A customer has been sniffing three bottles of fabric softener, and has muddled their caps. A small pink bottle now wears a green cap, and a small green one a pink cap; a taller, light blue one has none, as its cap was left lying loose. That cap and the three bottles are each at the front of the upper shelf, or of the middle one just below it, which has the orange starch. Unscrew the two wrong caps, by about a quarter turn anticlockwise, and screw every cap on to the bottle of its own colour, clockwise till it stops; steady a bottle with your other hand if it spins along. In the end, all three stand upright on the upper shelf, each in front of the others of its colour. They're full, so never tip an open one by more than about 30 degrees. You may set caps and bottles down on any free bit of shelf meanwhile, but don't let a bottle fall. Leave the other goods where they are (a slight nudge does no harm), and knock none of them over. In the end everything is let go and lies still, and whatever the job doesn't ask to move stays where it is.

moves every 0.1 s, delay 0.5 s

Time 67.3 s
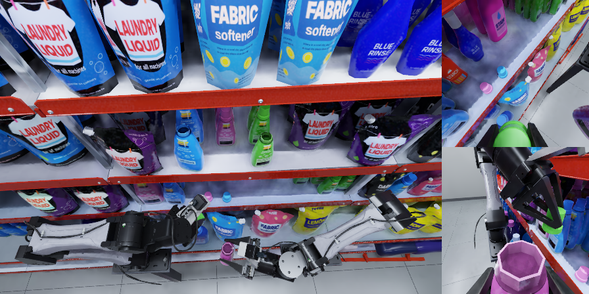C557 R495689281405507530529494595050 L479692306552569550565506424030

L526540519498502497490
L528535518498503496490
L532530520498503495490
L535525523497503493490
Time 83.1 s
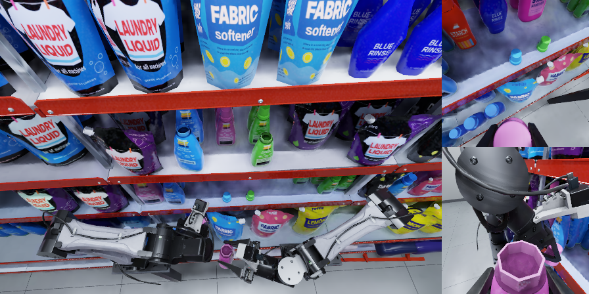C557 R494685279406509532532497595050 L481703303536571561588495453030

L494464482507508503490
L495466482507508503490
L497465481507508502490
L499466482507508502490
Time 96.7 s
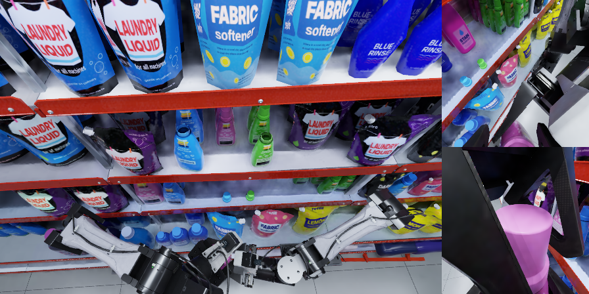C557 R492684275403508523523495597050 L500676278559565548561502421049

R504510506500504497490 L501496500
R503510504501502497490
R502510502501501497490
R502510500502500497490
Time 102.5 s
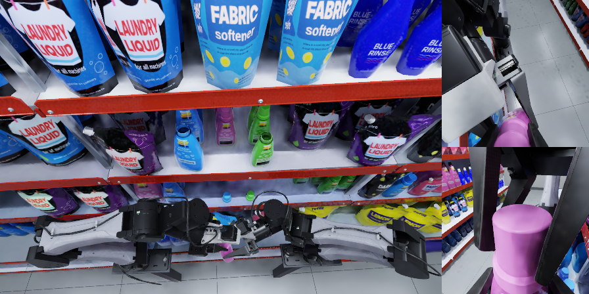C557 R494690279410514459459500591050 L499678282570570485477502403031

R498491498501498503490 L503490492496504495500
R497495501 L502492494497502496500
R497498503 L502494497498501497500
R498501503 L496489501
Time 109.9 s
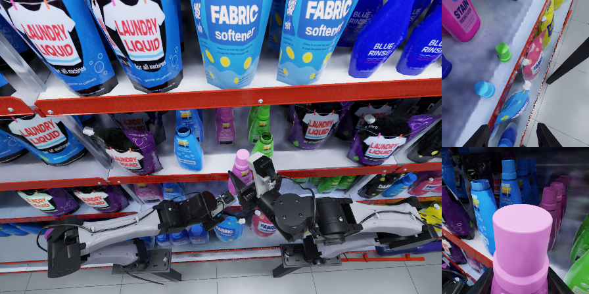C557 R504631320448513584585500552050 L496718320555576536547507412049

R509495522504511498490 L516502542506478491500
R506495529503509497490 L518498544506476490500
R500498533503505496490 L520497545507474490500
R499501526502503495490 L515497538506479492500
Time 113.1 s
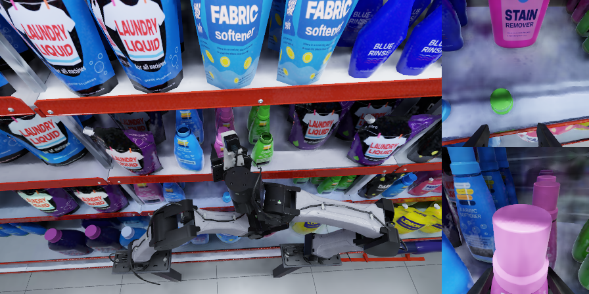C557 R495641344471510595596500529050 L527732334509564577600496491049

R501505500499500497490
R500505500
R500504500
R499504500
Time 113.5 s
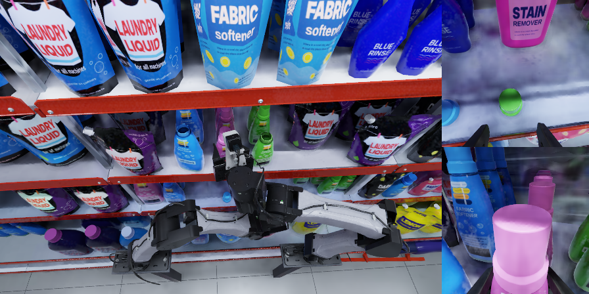C557 R496641344471510595596499529050 L525733335505563578600502492049

R499503500
R499503500
R499503500
R499503500
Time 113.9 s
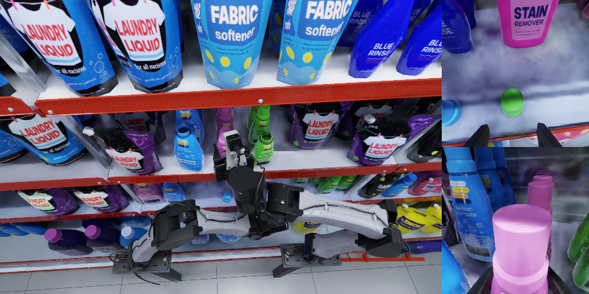C557 R497641344471510595596498529050 L524733335505562578600502492049

R499503500
R499503500
R499502500
R499502500
R499502500
R499502501
R499502501500501499538
R499502500500500499538
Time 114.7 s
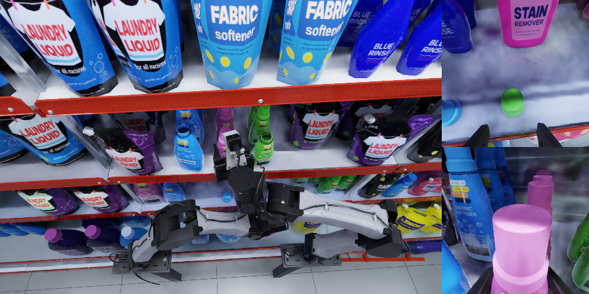C557 R497641344471511595596498529050 L524733335505562578600502492049

R499501501500500500532
R498494501501501505500
R498492501502501506500
R498491500502500506500
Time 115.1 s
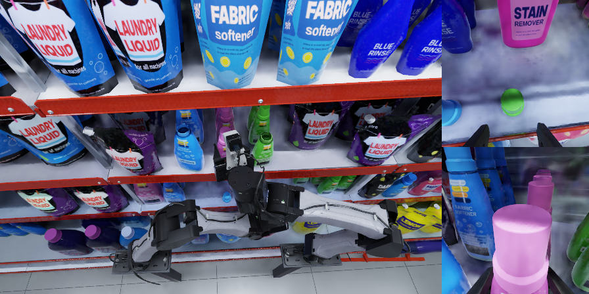C557 R497641344471511595596497529055 L524733335505562578600502492049

R498491500502500506500
R501491492501500506500
R504493484501500504500
R508493476
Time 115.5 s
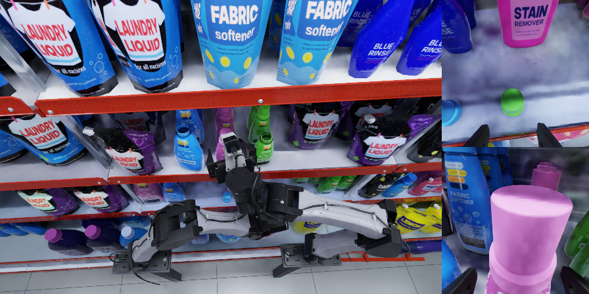C557 R497645344472514595595491529087 L524733335505562578600502492049

R512492470
R522490466
R530488464501503501500
R543487471503504501500
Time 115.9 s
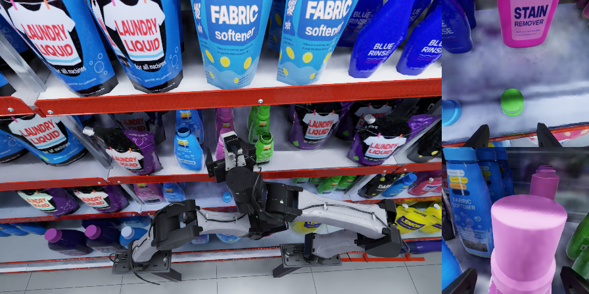C557 R497643343472512595596494529087 L524733335505562578600502492049

R553488480504504501500
R554491489505505500500
R552494496505504499500
R544497501505503498500
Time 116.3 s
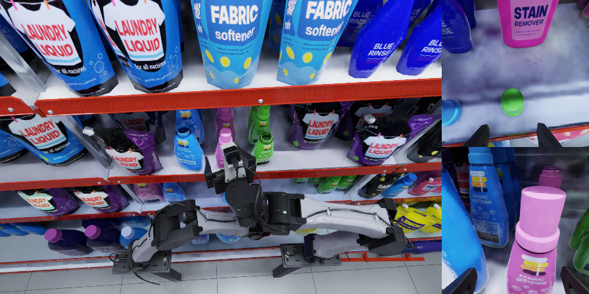C557 R497642332469511594595496532087 L524733335505562578600502492049

R537499504504502498500
R530496504504501499500
R525496503503501499500
R522497502503501499500
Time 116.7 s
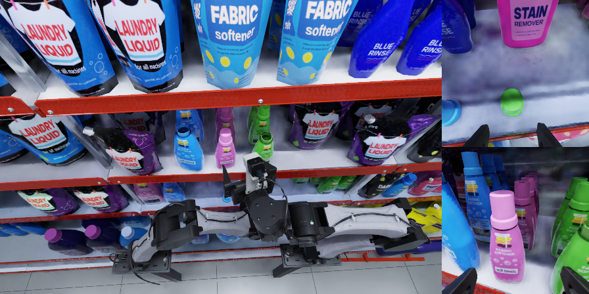C557 R510639327470507595595499530087 L524733335505562578600502492049

R519498501
R517498501
R516498501502501500500
R515499502
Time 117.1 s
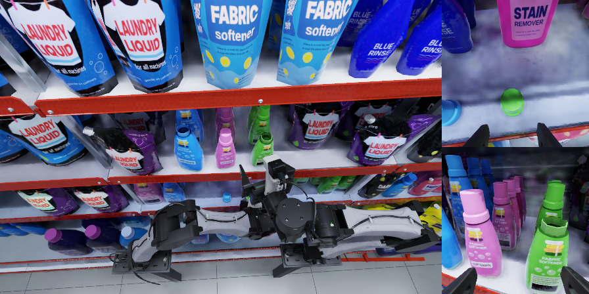C557 R520639328471504596596497529087 L524733335505563578600502492049

R515499502
R515497502502501500500
R512498501
R509499500
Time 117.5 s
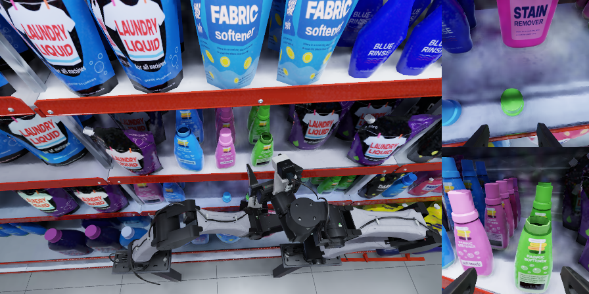C557 R523639328471503596596497529087 L524733335505563578600502492049

R506498500
R505498500
R505498500
R505499500
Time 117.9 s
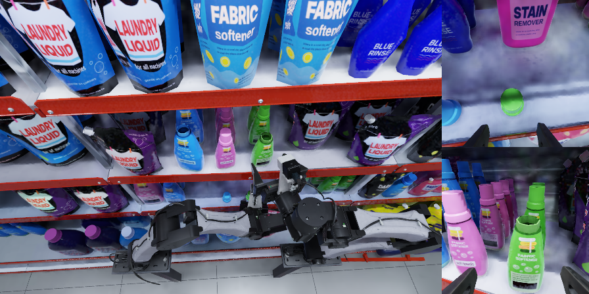C557 R526640329472501596596497528087 L524733335505563578600502492049

R505499500
R504499500
R502500500
hold
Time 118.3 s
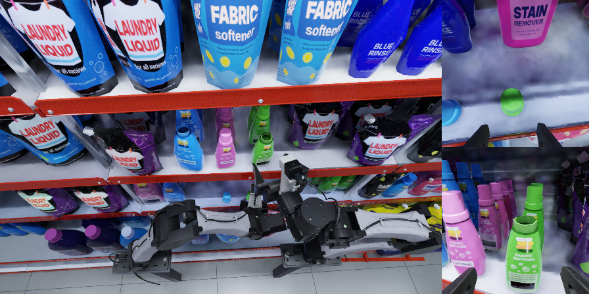C557 R527639329472501596596497528087 L524733335505563578600502492049

hold
hold
hold
R498503507 L500506506
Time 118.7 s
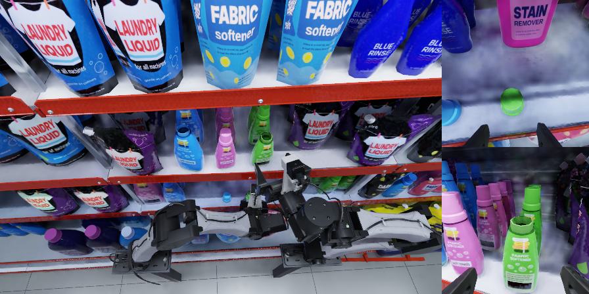C557 R528639329472501596596497528087 L524733335505563578600502492049

R496505515 L500512513
R493506521 L499518520
R488505522500495501500 L498522526
R485502513500493502500 L498518520
R482501512500492501500 L498518516
R480500511500492501500 L498517513
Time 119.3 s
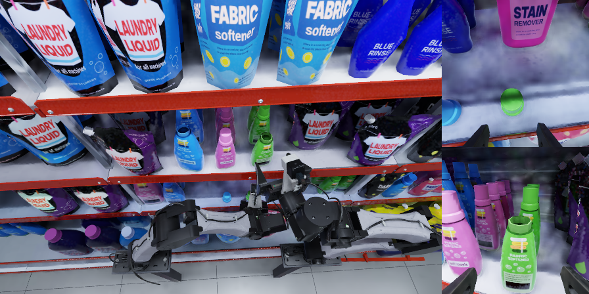C557 R529640332476501597597496524087 L525734335505563578600502492049

R481501514500493501500 L497518513
R482500511499493501500 L495517513
R483499508500493502500 L495514509
R485498507500493502500 L495510505
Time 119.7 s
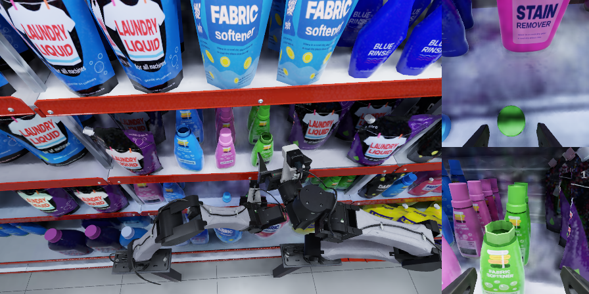C557 R530641338478500598597496522087 L525738341505563578600500494049

R487496508500494503500 L495509502
R488497508500495503500 L494509502
R487496508500495503500 L494509502
R487495507500495503500 L494509502
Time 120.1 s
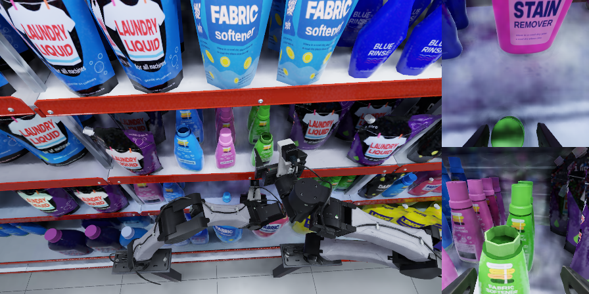C557 R528642342477501597597494523087 L525740344505563578600500494049

R489494505500495503500 L495507502
R490493502500495504500 L498504502
R491492500501495505500 L499502502
R492492499501495505500
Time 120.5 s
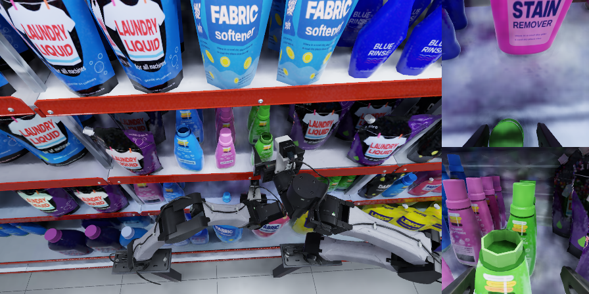C557 R528642345477502597597494523087 L525741344505563578600500493049

R493492500501496504500
R493493500500496504500
R494493500500497503500
R496493500500498503500
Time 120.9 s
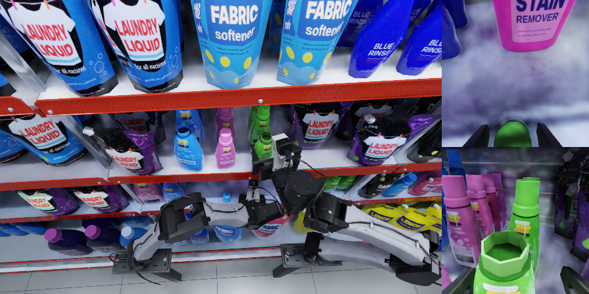C557 R527643346476502597597493524087 L524742345505563578600502492049

R498493500500499503500
R500495500
R501497500
hold
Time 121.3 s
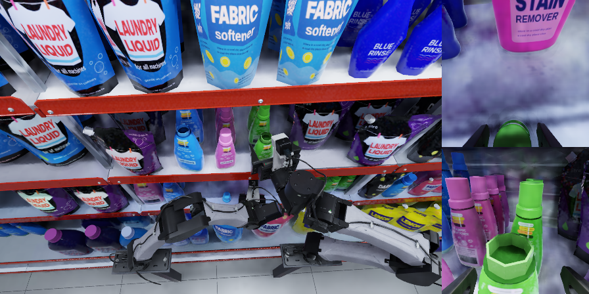C557 R525643346473502596596494527087 L524742345505563578600502492049

hold
hold
R501499500500500500460 L500500500500500500460
R501500500500500500460 L500500500500500500460
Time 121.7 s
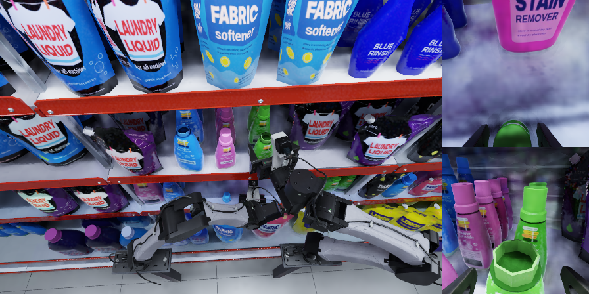C557 R525641346472501596596496528087 L524742345505563578600502492049

R500500500500500500460 L500500500500500500469
R501501500500501499460 L500500500500500500471
R501501500500501499460 L500500500500500500471
R501501500500501499460 L500500500500500500471
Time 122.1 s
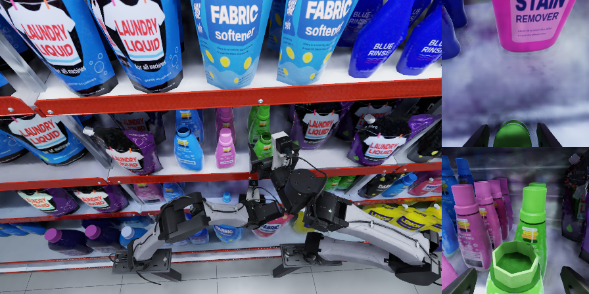C557 R525641346472501596596497528068 L524742345505563578600502492031

R501501500500500499460
R501493500 L500495500
R500485500 L500489500
R500476500 L500484500
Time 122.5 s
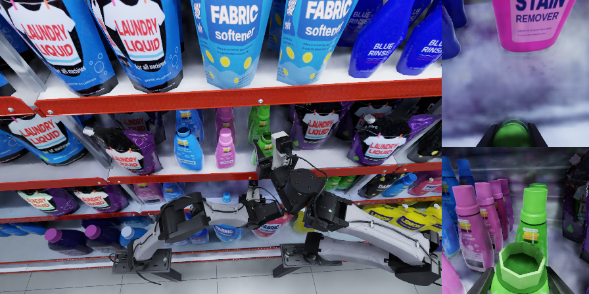C557 R524641346471501596596497529050 L524742345505563578600502492030

R502472499 L500478500
R502479498 L501478500
R503485497 L501478500
R502491498 L501479500
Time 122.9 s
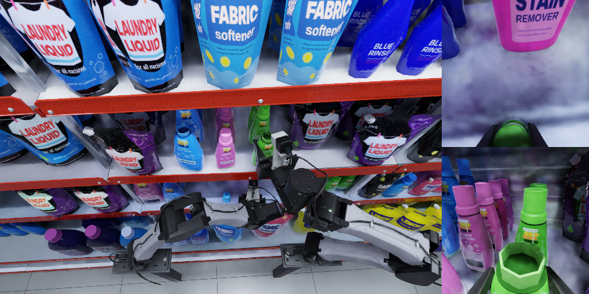C557 R524640346471501596596496529050 L524742345505563578600502492030

R501493498 L501479500
R501493498 L502478500
R502494498 L502478500
R503496498 L503479501
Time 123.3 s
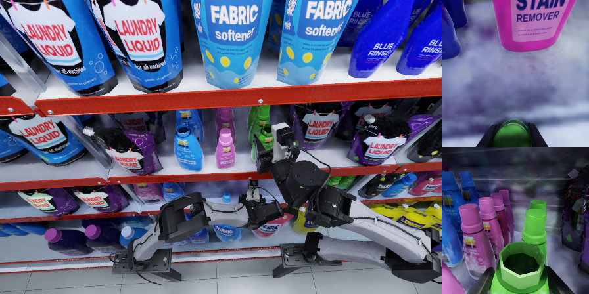C557 R524632346471501596596497529050 L524742345505563578600503492030

R502498498 L504481501501500496490
R502497498 L504487501501500497490
R502497498 L503495501
R502497498
